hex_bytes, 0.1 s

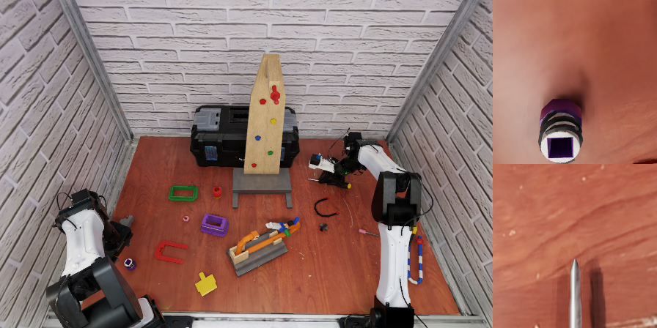R 305 870 623, -48 87 13, 24 -1 97, 5. L -359 791 304, -1 100 4, 35 -3 94, 46. Camera 887, 1 78 63, 100 -1 0

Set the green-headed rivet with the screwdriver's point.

800800800800800800FFF8008008007FF80B8037D4
